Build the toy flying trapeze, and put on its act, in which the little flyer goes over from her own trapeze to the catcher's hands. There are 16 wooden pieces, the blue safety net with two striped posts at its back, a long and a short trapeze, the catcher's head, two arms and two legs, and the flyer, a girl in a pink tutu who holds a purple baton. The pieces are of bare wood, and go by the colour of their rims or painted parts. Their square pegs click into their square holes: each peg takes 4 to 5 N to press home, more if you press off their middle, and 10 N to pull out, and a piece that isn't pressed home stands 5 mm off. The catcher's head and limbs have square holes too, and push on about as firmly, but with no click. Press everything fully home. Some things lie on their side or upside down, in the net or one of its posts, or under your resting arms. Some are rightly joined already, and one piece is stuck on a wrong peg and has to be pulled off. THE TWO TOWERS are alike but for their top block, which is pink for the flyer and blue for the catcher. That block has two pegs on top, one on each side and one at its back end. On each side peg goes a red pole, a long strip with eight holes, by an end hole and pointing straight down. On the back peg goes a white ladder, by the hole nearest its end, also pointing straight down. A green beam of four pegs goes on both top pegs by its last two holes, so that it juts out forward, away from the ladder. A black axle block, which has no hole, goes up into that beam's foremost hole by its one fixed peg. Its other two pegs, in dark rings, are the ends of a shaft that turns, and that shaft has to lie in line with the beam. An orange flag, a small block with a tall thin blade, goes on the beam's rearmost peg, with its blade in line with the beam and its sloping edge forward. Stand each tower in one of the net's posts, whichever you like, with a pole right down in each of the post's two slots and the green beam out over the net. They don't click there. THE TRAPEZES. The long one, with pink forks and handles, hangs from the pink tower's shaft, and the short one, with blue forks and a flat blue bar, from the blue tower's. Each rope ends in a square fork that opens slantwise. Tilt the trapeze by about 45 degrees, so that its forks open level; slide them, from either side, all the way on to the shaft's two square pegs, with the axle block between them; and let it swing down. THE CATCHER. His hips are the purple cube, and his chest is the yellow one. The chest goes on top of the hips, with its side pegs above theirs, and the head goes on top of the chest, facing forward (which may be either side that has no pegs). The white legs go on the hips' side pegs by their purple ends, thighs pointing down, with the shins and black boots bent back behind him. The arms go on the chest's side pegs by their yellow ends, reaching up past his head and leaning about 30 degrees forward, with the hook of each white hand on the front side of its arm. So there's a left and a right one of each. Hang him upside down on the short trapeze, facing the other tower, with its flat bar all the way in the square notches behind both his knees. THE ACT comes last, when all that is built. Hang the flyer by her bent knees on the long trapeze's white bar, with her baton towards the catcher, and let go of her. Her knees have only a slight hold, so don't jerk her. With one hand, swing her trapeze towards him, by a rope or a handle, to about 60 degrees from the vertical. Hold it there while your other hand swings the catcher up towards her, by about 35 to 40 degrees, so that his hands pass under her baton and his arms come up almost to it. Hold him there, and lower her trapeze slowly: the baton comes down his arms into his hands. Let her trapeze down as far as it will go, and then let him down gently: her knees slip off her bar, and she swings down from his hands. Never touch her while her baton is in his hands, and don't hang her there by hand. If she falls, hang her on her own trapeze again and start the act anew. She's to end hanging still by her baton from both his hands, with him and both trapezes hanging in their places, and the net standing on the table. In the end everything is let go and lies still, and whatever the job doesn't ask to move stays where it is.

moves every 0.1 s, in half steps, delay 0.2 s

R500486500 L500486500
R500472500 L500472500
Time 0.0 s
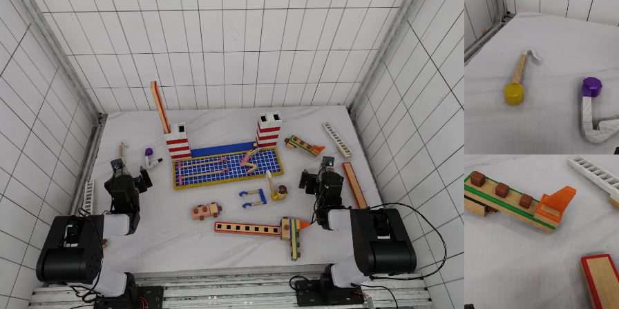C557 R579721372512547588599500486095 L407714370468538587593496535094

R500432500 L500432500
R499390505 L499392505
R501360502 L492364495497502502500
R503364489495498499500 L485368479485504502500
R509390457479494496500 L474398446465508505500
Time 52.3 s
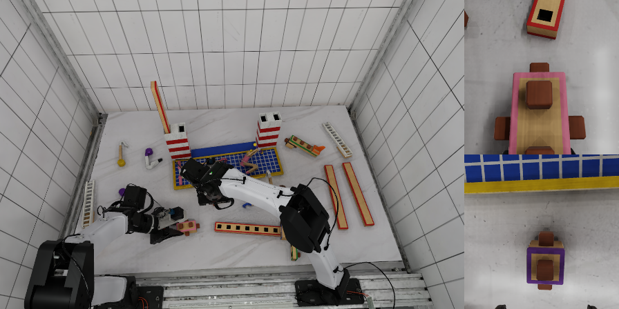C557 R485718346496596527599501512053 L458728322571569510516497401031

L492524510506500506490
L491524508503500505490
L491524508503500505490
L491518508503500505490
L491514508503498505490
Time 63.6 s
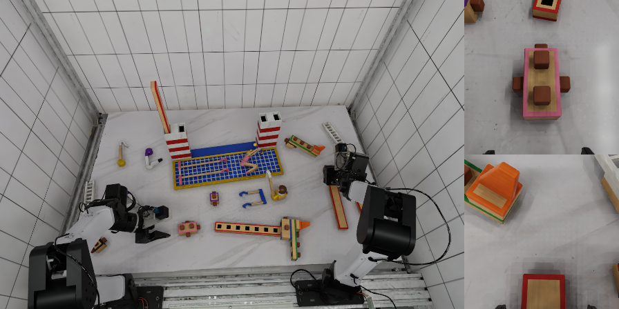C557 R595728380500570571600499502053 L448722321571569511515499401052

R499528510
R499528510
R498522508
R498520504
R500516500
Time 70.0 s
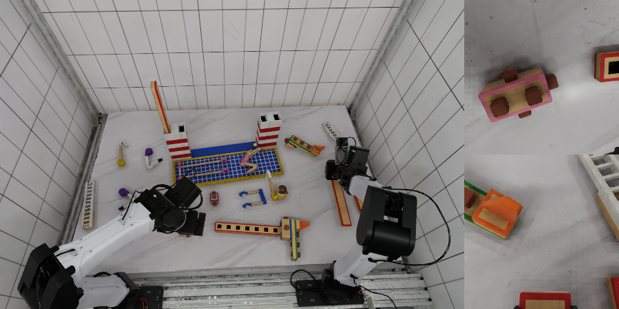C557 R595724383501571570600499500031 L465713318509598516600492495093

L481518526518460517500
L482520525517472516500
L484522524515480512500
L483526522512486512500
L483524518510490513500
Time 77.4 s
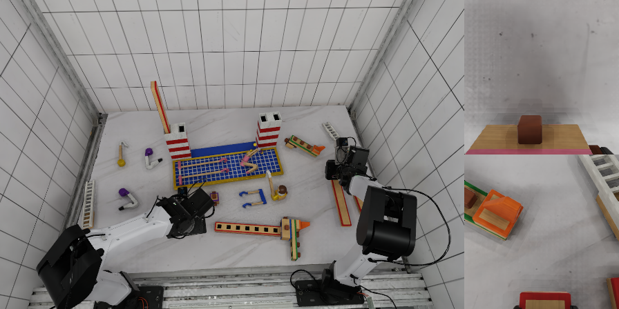C557 R595723383500571570600499500031 L463725323495597525599502515074

R454434524522482498490 L439490488507518519490
R448438527524478497490 L433500490505520523490
R441438529527476498490 L428504502503524524490
R441436529528474497490 L428502513503530524490
R441436529530474496490 L433502517506530522490
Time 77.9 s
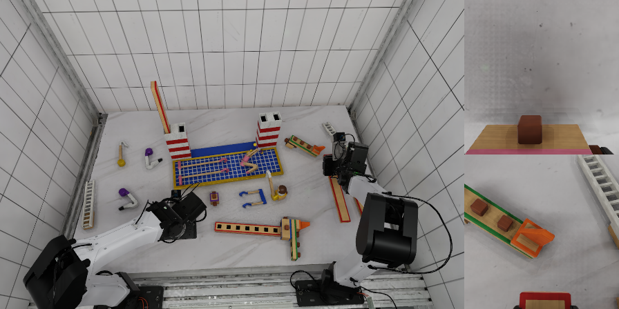C557 R588714385494563577600499509031 L453724320487596526599512506074

R434432526533472496490 L441498527506536517490
R430432524533472496490 L448494534505542516490
R435436521530472496490 L457492538506540513490
R432432518533470496490 L466486544505544509490
R429430515535470495490 L474482549506548506490
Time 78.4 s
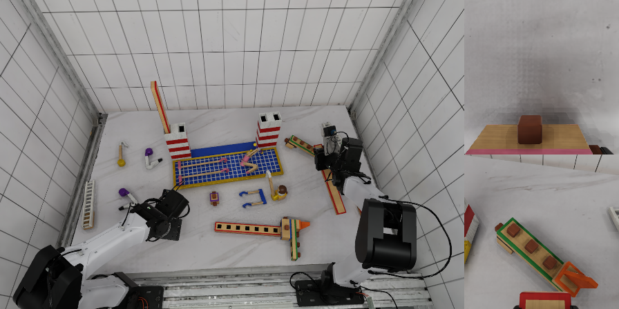C557 R576704389481551584597496525031 L439726323481594528597523489074

R433436513533472496490 L480480547507544503490
R427434507533470496490 L493474549509548499490
R425432504535470495490 L500468554511550495490
R431438502532472495490 L505466553512546493490
R428436497533470496490 L509456560518546491490
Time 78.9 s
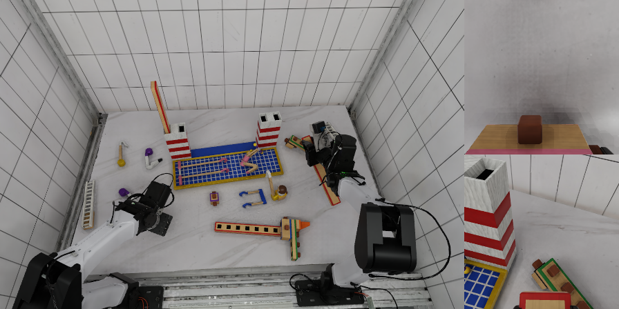C557 R564694391467537587591490540031 L432725330483593532591527467074

R426436494535470495490 L513444567523548491490
R434442491530472496490 L516440568524544490490
R422436484535468495490 L518428571529546489490
R416430478539464495490 L518422576531550490490
R411428473542462496490 L520414575536552490490
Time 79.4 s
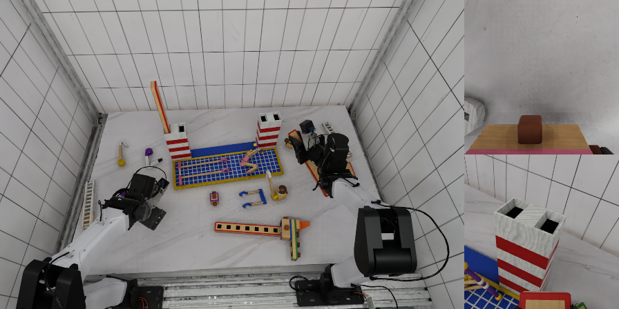C557 R550685389452525584583482553031 L429721338493592538581528449074

R410430468542462496490 L522410574540552492490
R431442472536470497490 L525420560535546493490
R434444468535472495490 L527416556536544494490
R433444463536470497490 L525410557537544496490
R440450467533474496490 L525414553536538494490
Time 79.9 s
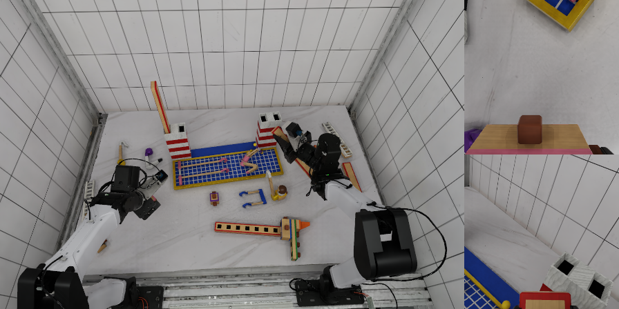C557 R535676384434511575569469565031 L429713346505587549568533434074

R438450460533472496490 L525406553539540495490
R435452455536470497490 L527402549540542497490
R444456459533474496490 L526408543537536496490
R441456454534472498490 L529400541541538498490
R441456449536472497490 L531398540543540497490
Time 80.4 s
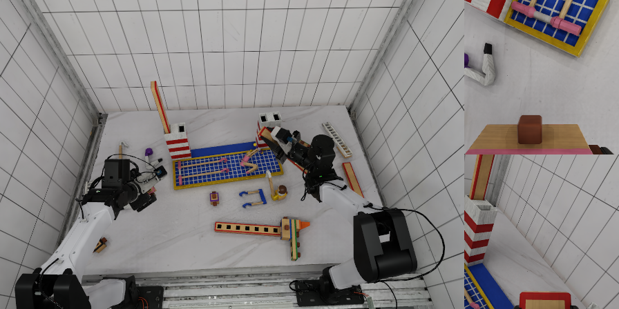C557 R523669377421501562555457571031 L430704352515580558553543427074

R450460456531476497490 L529404536540536497490
R446460451534474498490 L531396535543538497490
R446458446537472499490 L535392530545540501490
R453462454532476499490 L533398527541536498490
R450462449535474500490 L537392522544538499490
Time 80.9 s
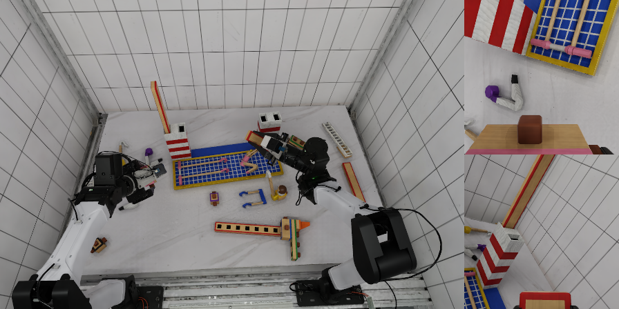C557 R512663369412493546542445572031 L432695356525572565539554425074

R448460445538474500490 L539388518547540500490
R456464454533478501490 L535398516542534500490
R453464449536476501490 L540390511545536501490
R452462448539474502490 L545384508546540502490
R458466458532480502490 L539396507542534500490
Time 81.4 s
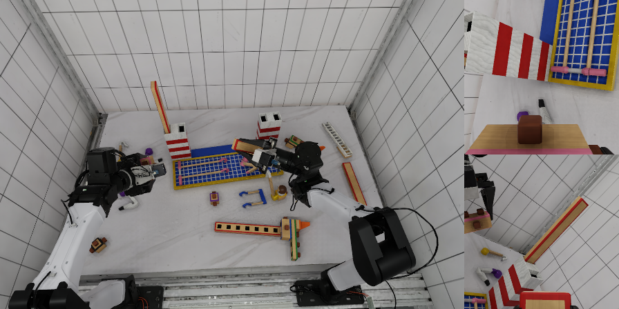C557 R503659358405488528529433568031 L436685357534563570524566429074

R454466455534478502490 L547390500545538501490
R452470452537476503490 L551388492546540502490
R459476464530480503490 L547398492540534501490
R454478460533478504490 L556390484543538502490
R450480456535476504490 L565388476546542502490
